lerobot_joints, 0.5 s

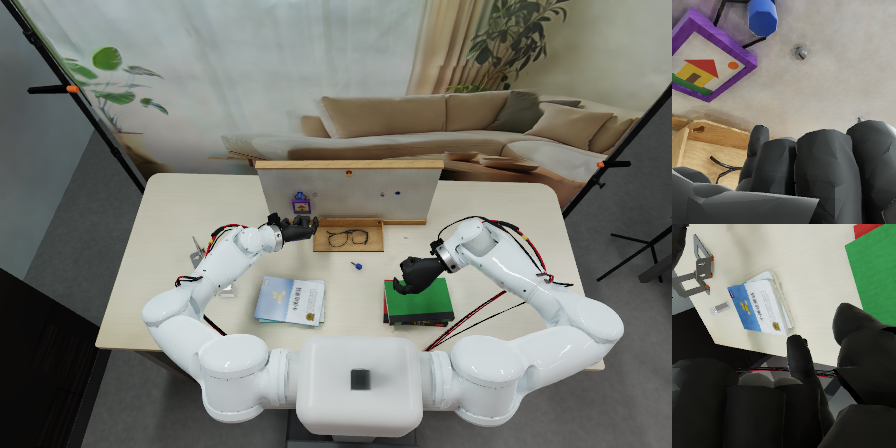R joints -38 -24 18 -101 -127 -29 -73, 337 -140 190, 17 21 -96, 37 -92 -14, 31, tips -9 -133 192, -6 -170 191, -20 -127 109, -5 -129 101, 11 -124 92. L joints 45 -42 -21 -75 152 13 31, 579 166 160, 93 -2 -38, -1 -100 2, 78, tips -52 86 192, -46 176 194, -34 122 110, -15 126 104, -3 128 97. Camera -146 24 1277, 52 2 -85, 1 -100 -2
{"right_j1.pos": -37.6, "right_j2.pos": -24.2, "right_j3.pos": 18.4, "right_j4.pos": -101.2, "right_j5.pos": -127.2, "right_j6.pos": -28.9, "right_j7.pos": -73.2, "right_grip.pos": 32, "right_thumb_x.pos": -8.6, "right_thumb_y.pos": -133.1, "right_thumb_z.pos": 191.7, "right_index_x.pos": -6.2, "right_index_y.pos": -170.1, "right_index_z.pos": 190.8, "right_middle_x.pos": -19.8, "right_middle_y.pos": -127.1, "right_middle_z.pos": 109.4, "right_ring_x.pos": -4.9, "right_ring_y.pos": -129.0, "right_ring_z.pos": 100.9, "right_little_x.pos": 11.0, "right_little_y.pos": -124.2, "right_little_z.pos": 92.3, "left_j1.pos": 44.8, "left_j2.pos": -42.3, "left_j3.pos": -21.0, "left_j4.pos": -75.3, "left_j5.pos": 151.9, "left_j6.pos": 13.5, "left_j7.pos": 30.6, "left_grip.pos": 82, "left_thumb_x.pos": -52.2, "left_thumb_y.pos": 86.1, "left_thumb_z.pos": 191.8, "left_index_x.pos": -46.1, "left_index_y.pos": 175.9, "left_index_z.pos": 193.6, "left_middle_x.pos": -33.6, "left_middle_y.pos": 122.4, "left_middle_z.pos": 109.9, "left_ring_x.pos": -14.8, "left_ring_y.pos": 125.9, "left_ring_z.pos": 104.3, "left_little_x.pos": -2.9, "left_little_y.pos": 128.4, "left_little_z.pos": 97.2}

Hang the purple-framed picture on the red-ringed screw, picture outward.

{"right_j1.pos": -37.6, "right_j2.pos": -24.2, "right_j3.pos": 18.4, "right_j4.pos": -101.2, "right_j5.pos": -127.2, "right_j6.pos": -28.9, "right_j7.pos": -73.2, "right_grip.pos": 36, "right_thumb_x.pos": -8.2, "right_thumb_y.pos": -133.3, "right_thumb_z.pos": 191.4, "right_index_x.pos": -5.9, "right_index_y.pos": -169.7, "right_index_z.pos": 190.5, "right_middle_x.pos": -19.8, "right_middle_y.pos": -127.1, "right_middle_z.pos": 109.4, "right_ring_x.pos": -4.9, "right_ring_y.pos": -129.0, "right_ring_z.pos": 100.9, "right_little_x.pos": 11.0, "right_little_y.pos": -124.2, "right_little_z.pos": 92.3, "left_j1.pos": 43.4, "left_j2.pos": -44.6, "left_j3.pos": -20.8, "left_j4.pos": -70.9, "left_j5.pos": 152.3, "left_j6.pos": 14.9, "left_j7.pos": 32.7, "left_grip.pos": 85, "left_thumb_x.pos": -51.9, "left_thumb_y.pos": 86.3, "left_thumb_z.pos": 191.8, "left_index_x.pos": -46.0, "left_index_y.pos": 175.9, "left_index_z.pos": 193.6, "left_middle_x.pos": -33.6, "left_middle_y.pos": 122.4, "left_middle_z.pos": 109.9, "left_ring_x.pos": -14.8, "left_ring_y.pos": 125.9, "left_ring_z.pos": 104.3, "left_little_x.pos": -2.9, "left_little_y.pos": 128.4, "left_little_z.pos": 97.2}
